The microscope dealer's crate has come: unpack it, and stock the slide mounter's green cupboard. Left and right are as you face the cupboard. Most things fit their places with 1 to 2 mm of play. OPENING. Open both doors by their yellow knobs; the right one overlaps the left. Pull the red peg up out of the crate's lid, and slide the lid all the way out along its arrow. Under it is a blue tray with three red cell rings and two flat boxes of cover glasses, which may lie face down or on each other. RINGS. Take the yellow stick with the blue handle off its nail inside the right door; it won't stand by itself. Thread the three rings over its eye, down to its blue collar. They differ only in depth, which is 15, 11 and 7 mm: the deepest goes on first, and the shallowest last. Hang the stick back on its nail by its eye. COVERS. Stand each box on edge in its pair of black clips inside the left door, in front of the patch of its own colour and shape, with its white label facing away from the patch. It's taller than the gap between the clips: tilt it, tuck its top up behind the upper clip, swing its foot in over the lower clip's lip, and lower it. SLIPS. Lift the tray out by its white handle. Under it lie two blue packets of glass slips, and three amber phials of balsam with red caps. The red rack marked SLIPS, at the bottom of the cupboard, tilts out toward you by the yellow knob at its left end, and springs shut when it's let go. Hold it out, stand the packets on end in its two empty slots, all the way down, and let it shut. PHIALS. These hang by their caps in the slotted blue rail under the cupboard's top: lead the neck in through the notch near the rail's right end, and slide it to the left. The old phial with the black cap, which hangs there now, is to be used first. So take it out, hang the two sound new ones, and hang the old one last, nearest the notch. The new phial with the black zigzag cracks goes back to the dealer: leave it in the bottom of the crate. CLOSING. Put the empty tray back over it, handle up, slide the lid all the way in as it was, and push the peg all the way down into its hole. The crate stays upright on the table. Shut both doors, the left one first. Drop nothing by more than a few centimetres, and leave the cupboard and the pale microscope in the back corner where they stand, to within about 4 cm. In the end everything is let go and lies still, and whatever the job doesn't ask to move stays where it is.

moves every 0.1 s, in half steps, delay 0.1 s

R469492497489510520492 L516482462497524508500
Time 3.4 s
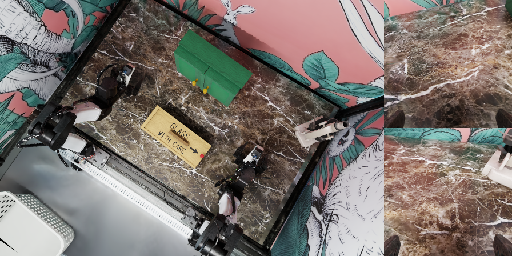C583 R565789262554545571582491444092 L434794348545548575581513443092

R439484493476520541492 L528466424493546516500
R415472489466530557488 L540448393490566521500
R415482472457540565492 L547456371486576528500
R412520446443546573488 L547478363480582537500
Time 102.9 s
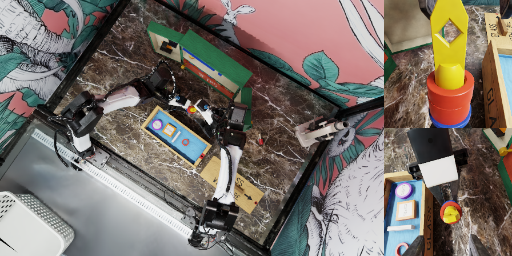C583 R504761291439566544566511574043 L496783302580541457454498411015

R470542436494500477500
R468550448494502477500
R473546456497504477500
R479540459500506477500
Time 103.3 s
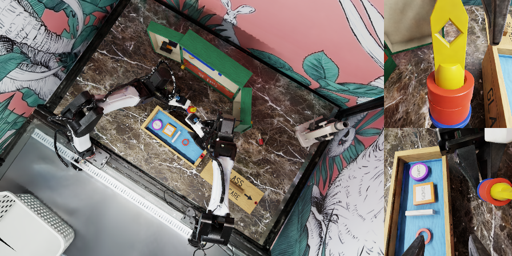C583 R497772280445575537565511575043 L496783302580541457454498411015

R477538460503506477500
R479536465503508477500
R482532470503508480500
R489520483504508484500
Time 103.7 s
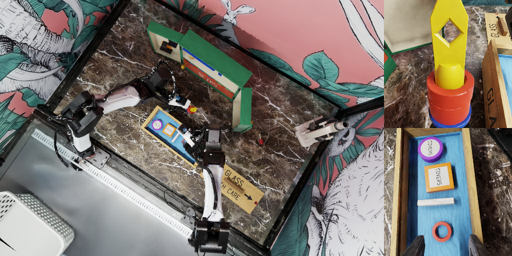C583 R492780272452581533566509575043 L496783302580541457454498411015

R499516496506508489500
R503516503508506492500
R506514506508506494500
R504512504510504496500
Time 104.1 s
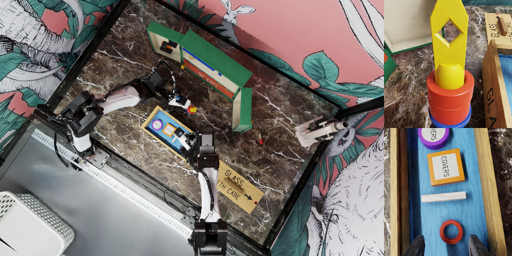C583 R490785269456584532568507573043 L496783302580541457454498411015

R503508506508502497500
R501506507508502497500
R501506507508502497500
R501510507507502499500
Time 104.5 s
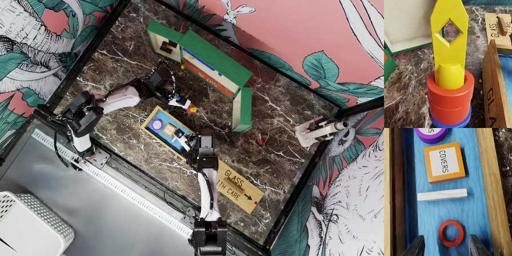C583 R490788269458584534568505573043 L496783302580541457454497411015

R501514504
R503508506
R503504506
R501500504
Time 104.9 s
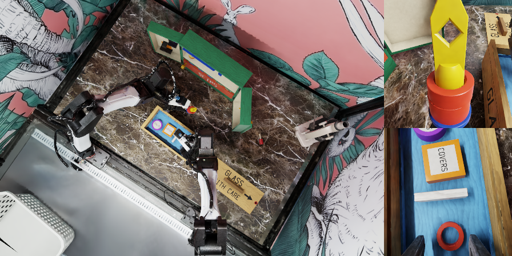C583 R490789269458584535569504573043 L496783302580541457454497411015

R503500503
hold
hold
hold
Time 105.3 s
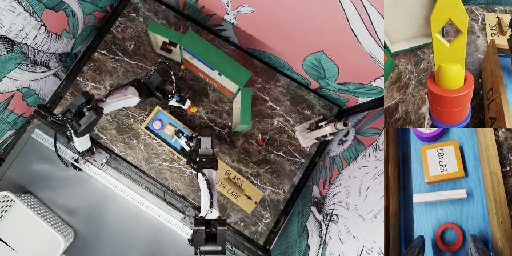C583 R490789269458583536569504573043 L496783302580541457454497411015

hold
R501496501
R501496501
hold
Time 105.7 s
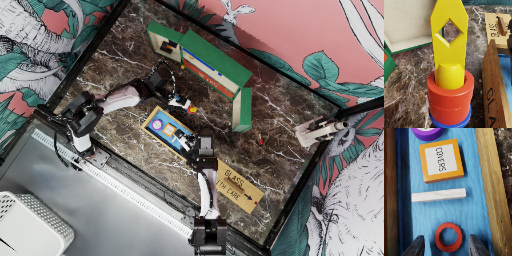C583 R491790269458583536569503572043 L496783302580541457454497411015

hold
R501502501
R504508504504502499500
R504508504
R504510504506500500500
R504510507507500501500
R501508507
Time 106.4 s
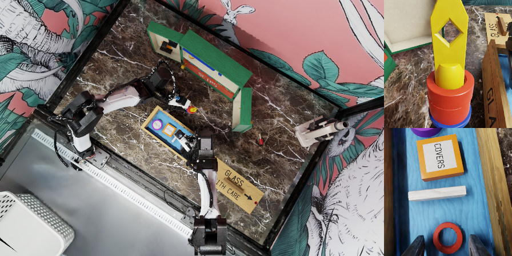C583 R491792269459583537569502572043 L496783302580541457454497411015

R500504506
R500500506
hold
R499502501501500501495
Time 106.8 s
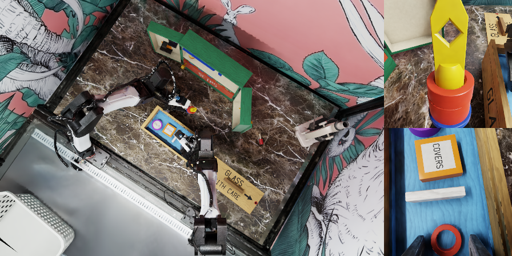C583 R491792270459582539569500572043 L496783302580541457454497411015

R499500501500500500495
R500500500499500501492
R500500500499500501492
R500500500499500501492
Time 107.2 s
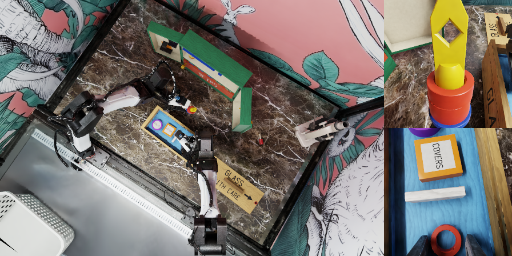C583 R491792270459582539569500572032 L496783302580541457454497411015

R500500500499500501492
R500500500499500501492
R499500501499498501492
R499500501499498501495
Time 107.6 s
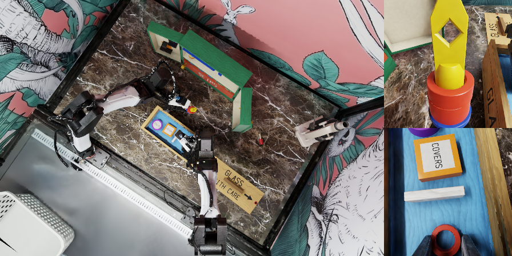C583 R491792270459582540569500572028 L496783302580541457454497411015

R497500500499498501495
R499500501500498500506
hold
hold
hold
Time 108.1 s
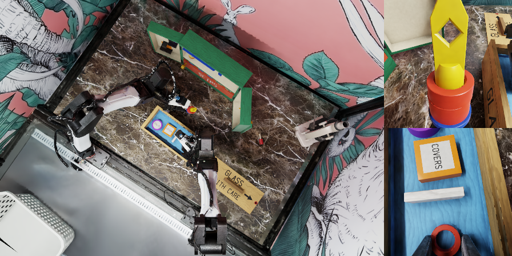C583 R491792270458582539569501572028 L496783302580541457454497411015

hold
hold
R501454501
R503410503501500501500
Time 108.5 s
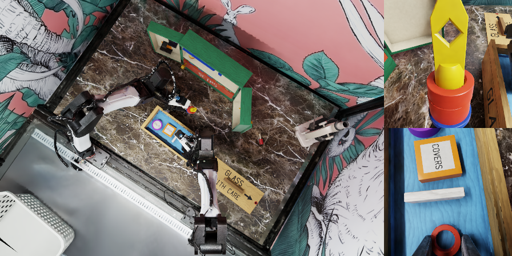C583 R491792270458582539569501572028 L496783302580541457454497411015

R514372520507498510500
R525356528513496516500
R534366531511492523500
R532380527508488525500
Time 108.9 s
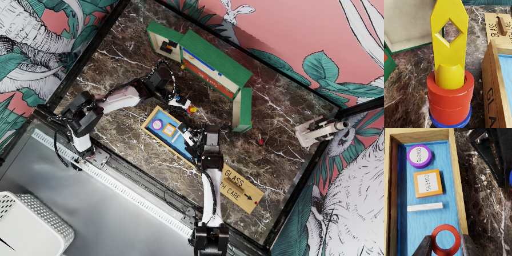C583 R495773277455578544569499572028 L496783302580541457454497411015

R528388528507484527500
R525394531507484530500
R516422541504484527500
R507450544503486523500
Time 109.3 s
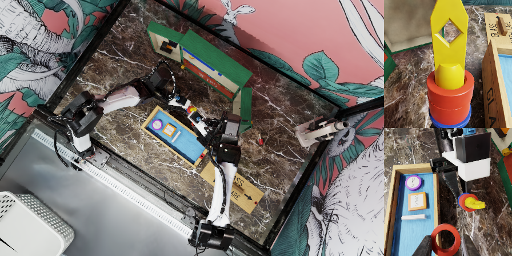C583 R504752287444567549566501575028 L496783302580541457454497411015

R500478542499488518500
R497492528497492514500
R494500523499496510500
R491506517500496506500
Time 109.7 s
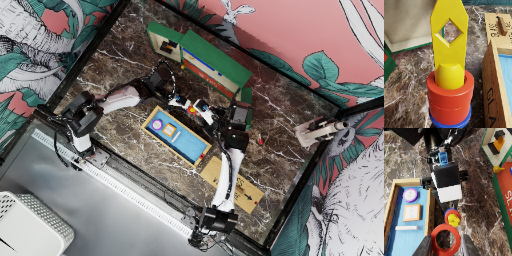C583 R505750294437563546562506578028 L496783302580541457454497411015

R490510518
R490512521
R491510520
R490504518
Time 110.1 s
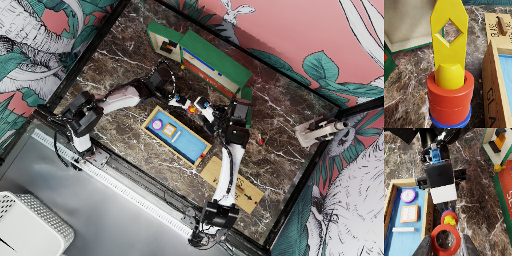C583 R505753296437563544562508578028 L496783302580541457454497411015

R487504516
R487506513
R487510510
R489510506
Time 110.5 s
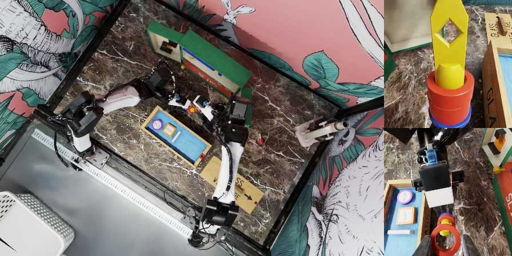C583 R504754298436563545562506579028 L496783302580541457454497411015

R490512504
R490510501
R492510500
R492510500
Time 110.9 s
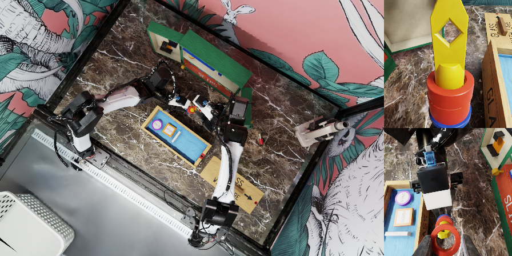C583 R504754299436562546562505579028 L496783302580541457454497411015

R492510500
R492508500
R494504500
hold
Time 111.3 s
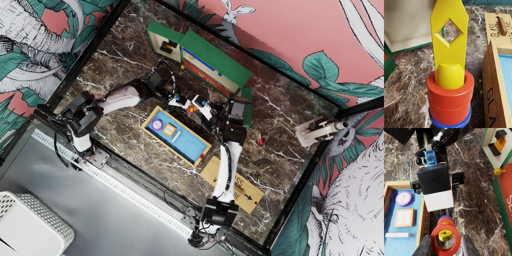C583 R503755299436562545562506579028 L496783302580541457454497411015

hold
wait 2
R500504500
R500506500
R500510500
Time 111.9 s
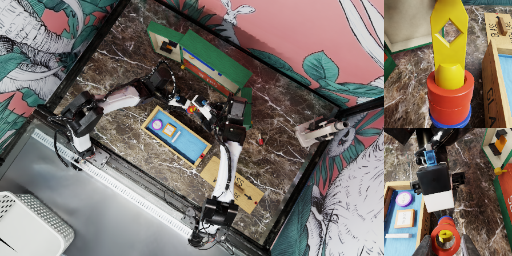C583 R503756299436562545562507578028 L496783302580541457454497411015

R499510501
R499510501
R497510503
R496512504
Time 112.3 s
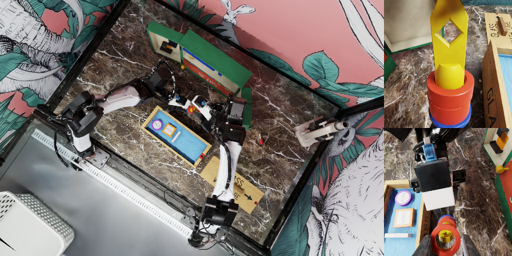C583 R503757299436562545562507578028 L496783302580541457454497411015

R496512504
R494516506
R494518506
R497514506
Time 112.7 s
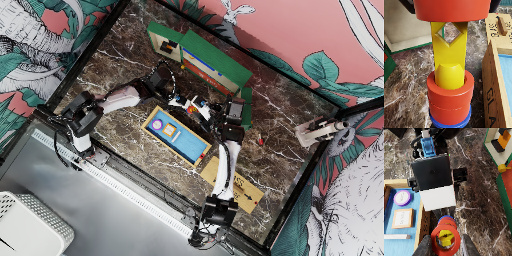C583 R502760299436562545562507578028 L496783302580541457454497411015

R496514504
R496514504
R496516504
R494518506
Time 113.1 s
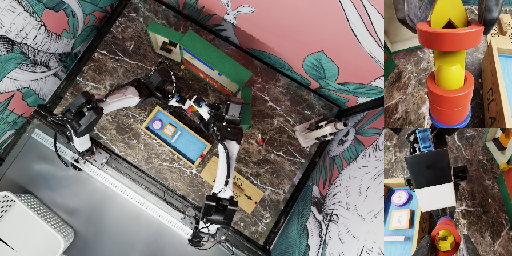C583 R501762299435562545561507579028 L496783302580541457454497411015

R496512504
R497508503
hold
hold
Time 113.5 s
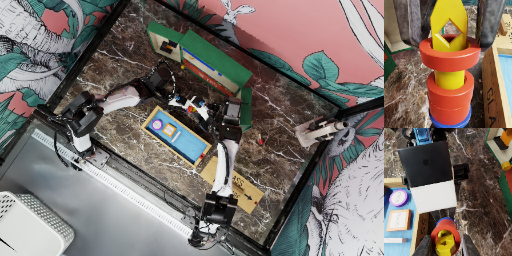C583 R501764300435561545561507579028 L496783302580541457454497411015

hold
hold
R501502501500500500515 L500500500500500500504
R503502500500500500515
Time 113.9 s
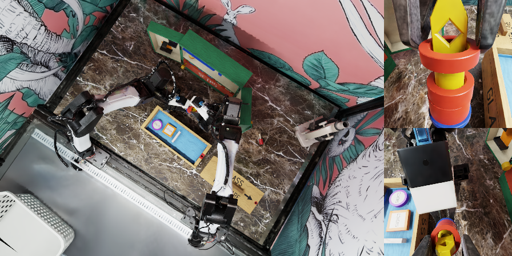C583 R501764300435561545561507579031 L496783302580541457454497411015

R508492497500502500510
R517482494
R521474490
R523464489
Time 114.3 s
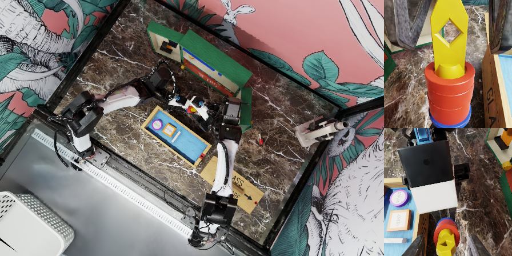C583 R501764299435562544561509578043 L496783302580541457454497411015

R531444486
R535428484
R544404465
R550384445
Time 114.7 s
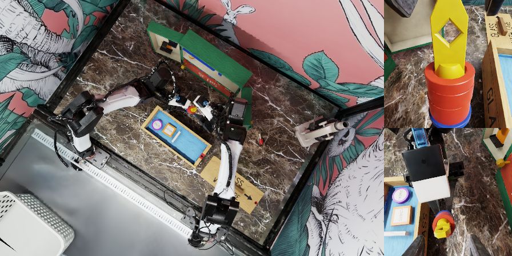C583 R506758298436563545563508577043 L496783302580541457454497411015

R533396405
R513412371
R503438347506498503500
R512456347508500506500
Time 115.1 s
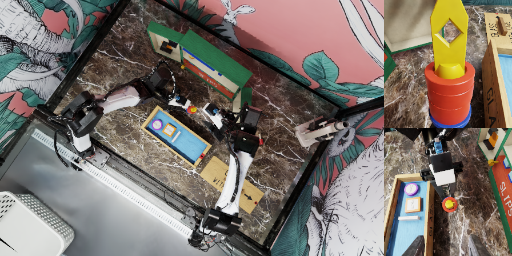C583 R512747287437562547564507577043 L496783302580541457454497411015

R547486377514508509500
R575506405518512510500
R596526435523514511500
R602530452525512511500
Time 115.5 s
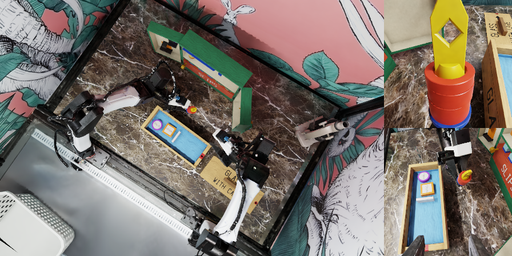C583 R522748268439559554570507571043 L496783302580541457454497411015

R600530465528512511500
R602536472528512511500
R599542492525510511500
R599540511525510509500
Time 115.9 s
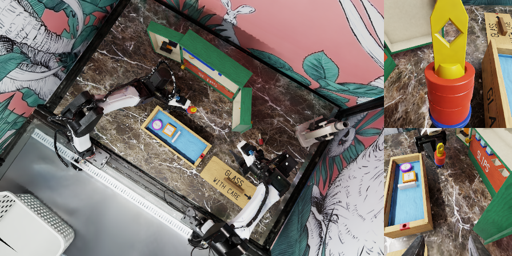C583 R543758262444549567578505562043 L496783302580541457454497411015

R583536550523506506494
R578526581521504501494
R569518603520502497488 L544488496497490492500
R563518615516500499491 L585478492494480483500
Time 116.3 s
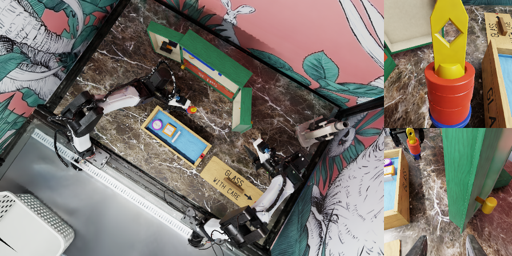C583 R555767269444544571580504560035 L496783302581541457454497411015

R539506582510500501495 L620468490492468472500
R524492544507502501500 L637460496490458465500
R510480513504504504500 L641444511492450458500
R507476504506502503500 L646428524493446453500
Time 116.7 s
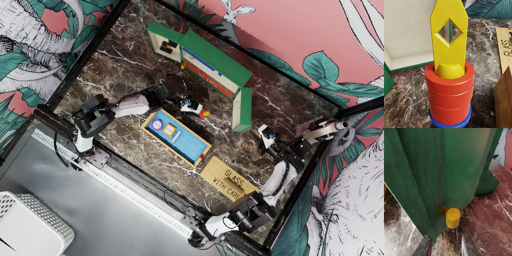C583 R560772281444542572579501561029 L514784296589532466466496406015

R506476503506502503500 L623422530496452456500
R504476501 L595426533496460462500
R503478500 L571438531497466469500
R503482500 L564450527496470473500
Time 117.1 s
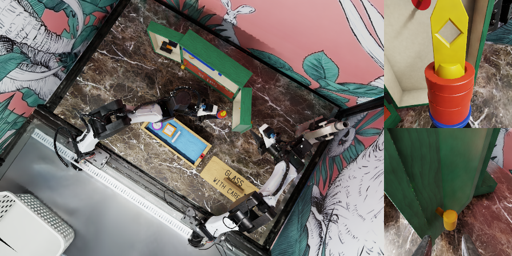C583 R560771282444541572579501561029 L529779296596519480480498402015

R496490507 L558464521497476480500
R490500513 L554476514499484484500
R486504514 L541478510500490489500
R483506514 L531480511501492490500
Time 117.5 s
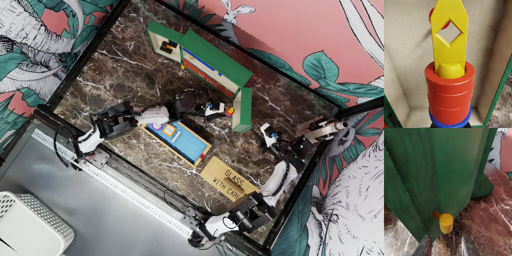C583 R561770283445540573580501560029 L538777298599512488488497401015

R482506513 L523482511503492492500
R484502513 L521484510501494493500
R482504516 L518488507501494493500
R477506520 L514490506500496494500
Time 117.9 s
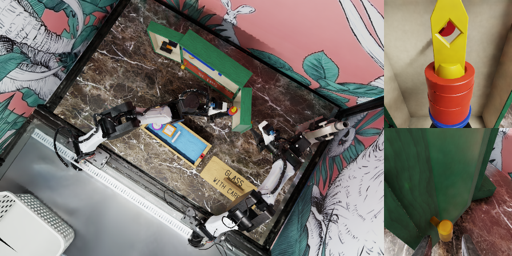C583 R559771285444539573580502560029 L540776298599511489489497401015

R480506514 L510490504501496496500
R489502508 L510486504501496496500
R496500501 L510486504501496496500
L510486504501496496500
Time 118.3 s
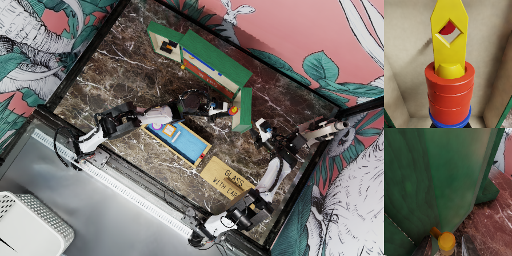C583 R557772287444539573580502560029 L540777299599511489490497401015

R496502499499500496494 L507488504501496496500
R494502497499500496494 L503496503
R496502499499500496488
R497504497499500496488
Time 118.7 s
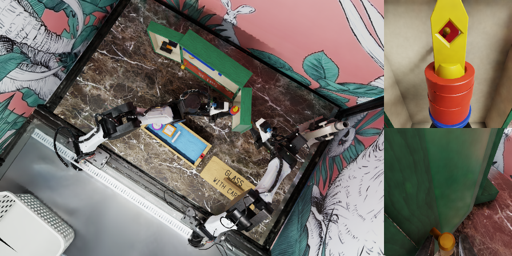C583 R557772287444538573580502560019 L541776299599510491491498400015

R500504500499500496489
R500504500497500497491 L500494500
R500504500497500497494 L500494500
R500504500497500497494 L500496500
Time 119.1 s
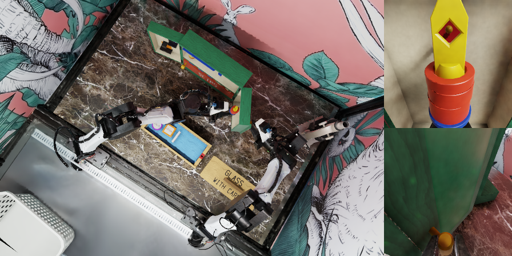C583 R557772287444539573580501560015 L541775299599510491492498400015

R500504500499500499504
R500504500
R500504500
R500504500
R500504500
R500504500
R500504500
R500504500
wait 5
L506502500
L511502500
L511502500
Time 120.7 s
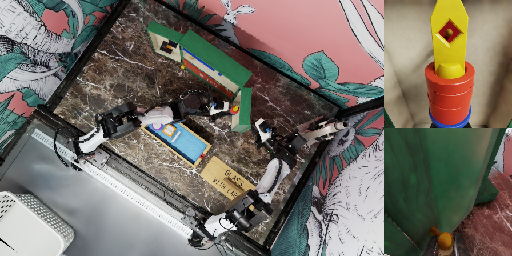C583 R557772287444539573580501560015 L542775299599509492492498400015

L506506497
L501508496
L501510496
L500508497
L500510497
L500508497
L500508497
L501508499
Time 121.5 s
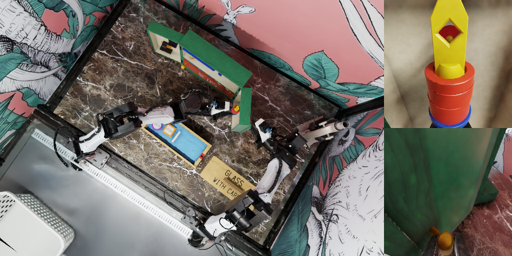C583 R557772287444539573580501560015 L543774299599508491491499400015

L500506500
L500504503
hold
hold
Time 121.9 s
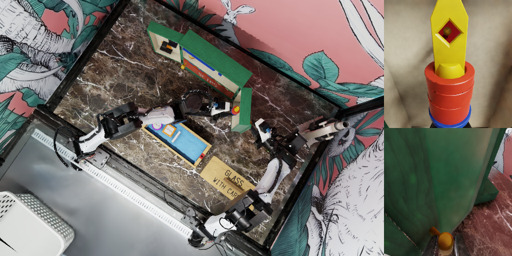C583 R557772287444539573580501560015 L543776299599509491491498400015

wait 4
L503498500
L506500503
L507500501
L508504500
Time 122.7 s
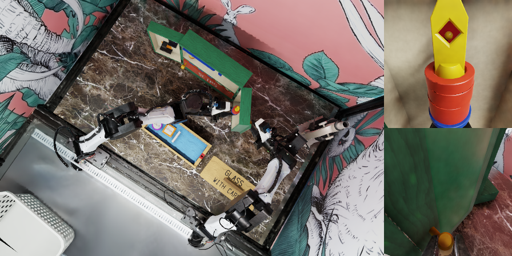C583 R557772287444539573580501560015 L543775299599509491491498400015

L513506499
L516506499
L513504496
L513504496
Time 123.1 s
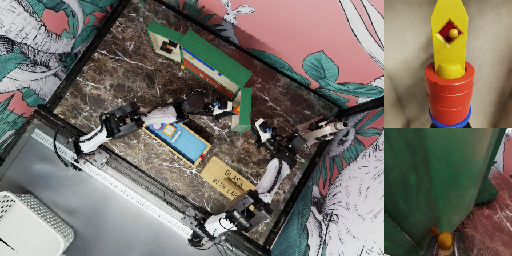C583 R557772287444539573580501560015 L545776299599509491491498400015

L514504494
L513504496
L506502497
hold
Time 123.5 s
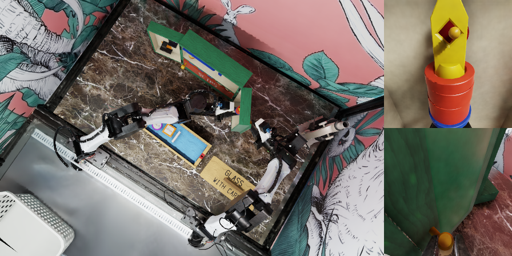C583 R557772287444539573580501560015 L547776299599509491491498400015

hold
L501500496
L501500496
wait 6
L500502500
L500504500
L500504500500500500519
L499504501500500500520
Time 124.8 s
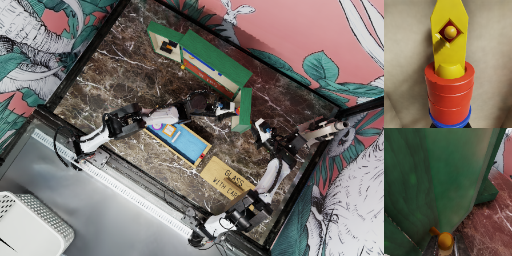C583 R557772287444539573580501560016 L547777299599509491491498400018

L500504500500500500513
L500504500
L499504501
L500504500
L469504503501500507500
L438502506501500516500
